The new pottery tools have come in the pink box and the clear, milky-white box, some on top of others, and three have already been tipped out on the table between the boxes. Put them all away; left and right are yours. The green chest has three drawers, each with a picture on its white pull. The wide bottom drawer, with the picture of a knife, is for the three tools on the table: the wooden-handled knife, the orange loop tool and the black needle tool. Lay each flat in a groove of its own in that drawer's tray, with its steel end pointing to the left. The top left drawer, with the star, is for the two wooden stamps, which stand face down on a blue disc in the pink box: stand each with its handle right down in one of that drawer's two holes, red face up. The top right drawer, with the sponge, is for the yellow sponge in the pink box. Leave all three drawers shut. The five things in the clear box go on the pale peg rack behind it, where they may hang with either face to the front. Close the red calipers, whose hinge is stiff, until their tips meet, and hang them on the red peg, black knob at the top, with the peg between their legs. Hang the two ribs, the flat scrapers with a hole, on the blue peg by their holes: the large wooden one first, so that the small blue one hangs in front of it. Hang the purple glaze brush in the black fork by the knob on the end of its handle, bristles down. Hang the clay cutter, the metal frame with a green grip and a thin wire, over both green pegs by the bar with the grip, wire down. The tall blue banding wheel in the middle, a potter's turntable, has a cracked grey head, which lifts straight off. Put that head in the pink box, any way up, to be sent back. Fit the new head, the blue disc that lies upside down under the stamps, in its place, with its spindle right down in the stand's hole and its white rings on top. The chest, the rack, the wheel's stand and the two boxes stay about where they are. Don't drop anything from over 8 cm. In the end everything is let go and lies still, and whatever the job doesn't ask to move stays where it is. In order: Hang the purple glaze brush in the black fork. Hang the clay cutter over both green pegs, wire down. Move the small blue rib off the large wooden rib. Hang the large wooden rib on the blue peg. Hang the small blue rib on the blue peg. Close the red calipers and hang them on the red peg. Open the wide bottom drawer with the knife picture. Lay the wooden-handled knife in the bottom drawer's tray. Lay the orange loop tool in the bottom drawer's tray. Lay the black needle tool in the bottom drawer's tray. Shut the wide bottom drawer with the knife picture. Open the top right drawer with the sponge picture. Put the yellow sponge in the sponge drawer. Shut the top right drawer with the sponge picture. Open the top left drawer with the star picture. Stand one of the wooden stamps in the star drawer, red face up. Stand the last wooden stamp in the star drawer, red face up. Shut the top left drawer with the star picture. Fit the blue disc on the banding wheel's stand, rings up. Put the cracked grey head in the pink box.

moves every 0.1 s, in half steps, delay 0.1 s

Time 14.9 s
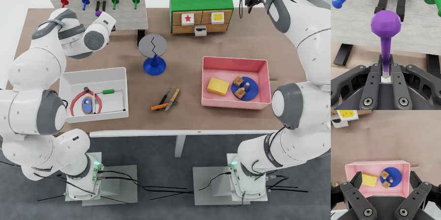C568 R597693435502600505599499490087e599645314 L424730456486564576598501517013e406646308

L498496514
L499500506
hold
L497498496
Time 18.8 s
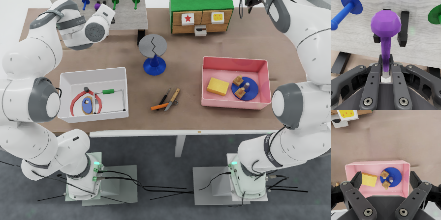C568 R597693435502600505599499490087e599645314 L422730465484563576598501520013e400647317

L513522540
L511522536
L509524536
L508524533
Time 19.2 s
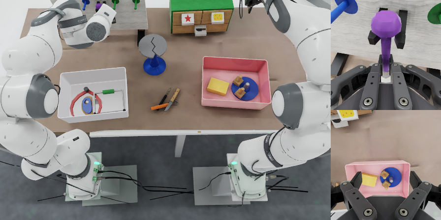C568 R597693435502600505599499490087e599645314 L423732466484563576598501519014e398648320

L508524533
L506520531
L506516529
L507514525
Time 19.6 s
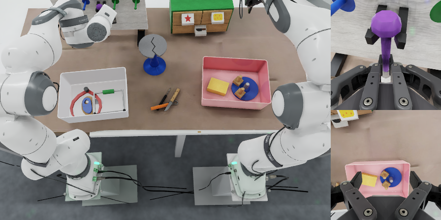C568 R597693435502600505599499490087e599645314 L423734468484563576598501519014e397648322

L507514523
L507514523
L507514523
L507514521
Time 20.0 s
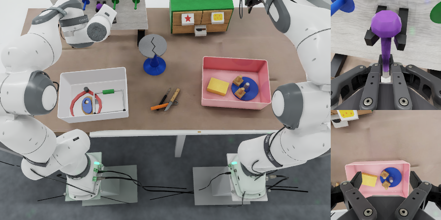C568 R597693435502600505599499490087e599645314 L423734469485563576598501519014e396649323

L506514517
L505512509
L506508503
L504508497
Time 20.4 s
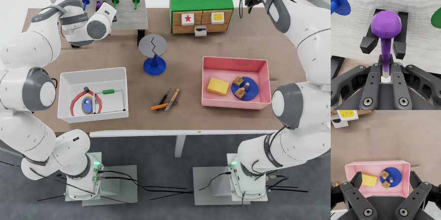C568 R597693435502600505599499490087e599645314 L423734471486563576598499519014e395650325

L505508495
L505508495
L503508494
L503508494
L503508494498500502523
L503508494498500502523
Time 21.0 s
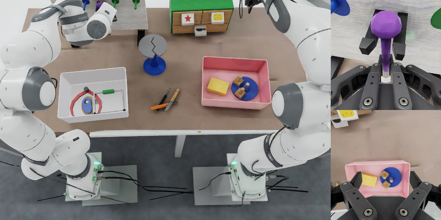C568 R597693435502600505599499490087e599645314 L423734471486563576598500519013e395650326

L503508494498500500523
L501502496498500500513
L494492499
L492484501
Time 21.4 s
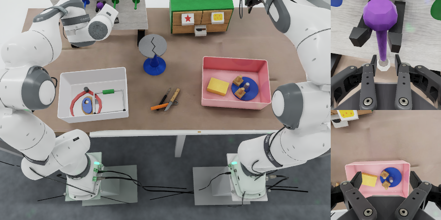C568 R597693435502600505599499490087e599645314 L425737471486565575598499518036e394650327

L492484501
L492484501
L492484501
L492486499
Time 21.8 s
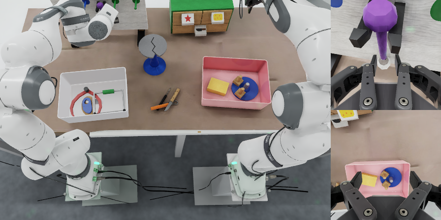C568 R597693435502600505599499490087e599645314 L425737471486565575598499518036e394650327

L492490497
L494494497
L497500496
L499504496
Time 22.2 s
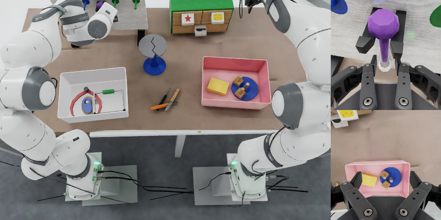C568 R597693435502600505599499490087e599645314 L424735471486564576598500519036e395650326

L501506496
L501506496
L501506496
L501504496
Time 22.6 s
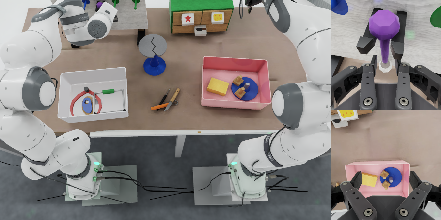C568 R597693435502600505599499490087e599645314 L424735471486564576598500519036e395650326

L501502496
hold
hold
hold
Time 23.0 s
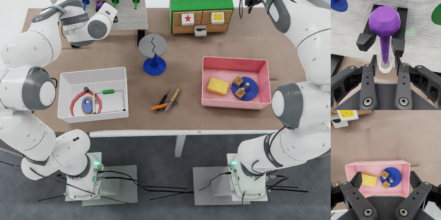C568 R597693435502600505599499490087e599645314 L424735471486564575598500519036e395650326

hold
hold
hold
hold
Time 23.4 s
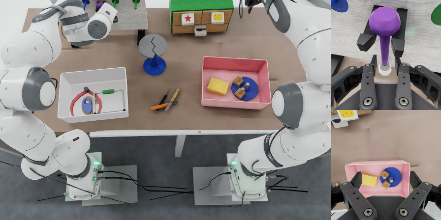C568 R597693435502600505599499490087e599645314 L424735471485564575598500519036e395650326

hold
hold
L506498473
L512492443
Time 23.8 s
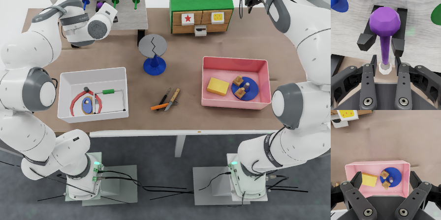C568 R597693435502600505599499490087e599645314 L424735470486564575598500519036e396650325

L515488417500502502500
L507484428
L503482420499508508500
L499482413494516511500
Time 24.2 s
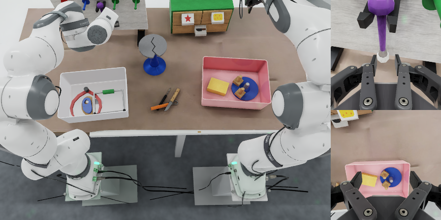C568 R597693435502600505599499490087e599645314 L427735462487565575598499517036e400647317

L495488429493516509500
L491492430490522511500
L497494449493518509500
L503498444489526511500
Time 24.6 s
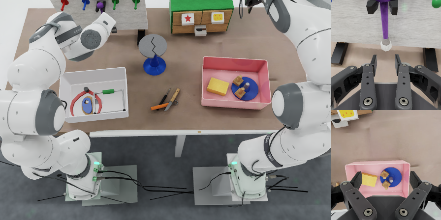C568 R597693435502600505599499490087e599645314 L425732452491568573600504509036e406646306

L508502455491520509500
L510502443484530512500
L509504431482536514500
L507504416476544517500
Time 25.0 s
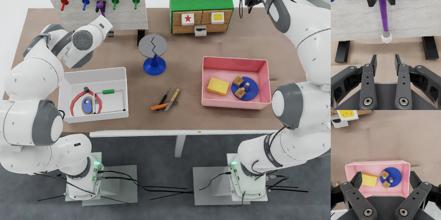C568 R597693435502600505599499490087e599645314 L424731446496571570600509497036e404645299

L504506406473546519500
L509508400471548518500
L511508401473548519500
L513512403473548521500
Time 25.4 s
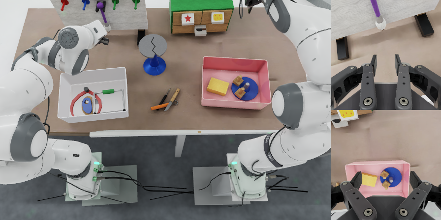C568 R597693435502600505599499490087e599645314 L422730435504578562595515474036e396645289

L513514405473548521500
L514518409471550520500
L516520411471550518500
L515524415471550518500
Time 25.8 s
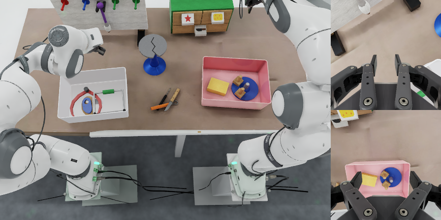C568 R597693435502600505599499490087e599645314 L422732422509586550585519451036e388647280

L515528417473550519500
L517532419473550519505
L517534419473550519505
L518538422473550519506
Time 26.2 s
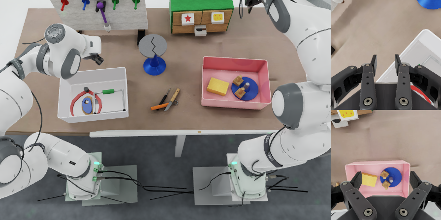C568 R597693435502600505599499490087e599645314 L422735410511593536569518430038e382649276

L518540424473550519500
L518542426473548519500
L516544427473548519500
L515542431476546517500
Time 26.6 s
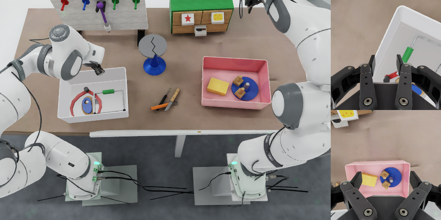C568 R597693435502600505599499490087e599645314 L424741399510597521549514414042e379649276

L512536439478540517500
L511530451480534515500
L506520469486524512500
L503518476489520511506
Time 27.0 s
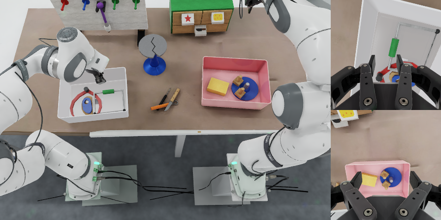C568 R597693435502600505599499490087e599645314 L426747391507599510531507405042e378649277

L501518480490518511506
L501518480489518511506
L500516482490516511500
L502516484490514511500
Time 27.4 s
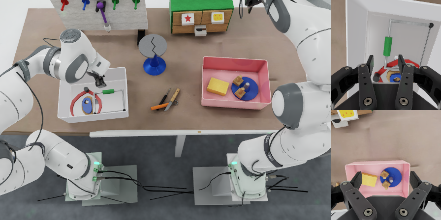C568 R597693435502600505599499490087e599645314 L427749387506600505523504403048e378649277

L500516486490514511500
L500516486490514513500
L499512492492512511500
L498510498494508511500
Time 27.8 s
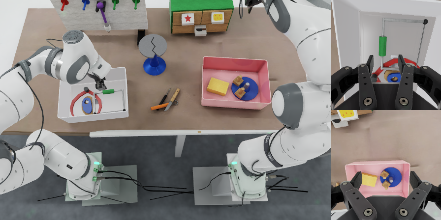C568 R597693435502600505599499490087e599645314 L427750384504600502517501402048e377649278

L496508501495506509500
L496508503495504509500
L495506505497504510500
L495506505497504510500
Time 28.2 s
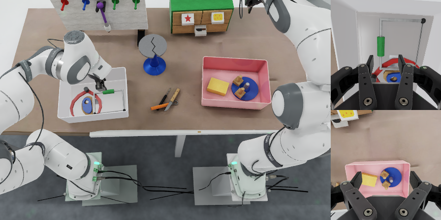C568 R597693435502600505599499490087e599645314 L428750383504600501516501401048e377649278

L495506507497504510500
L494504511499502508500
L494500513499500506500
L494496511
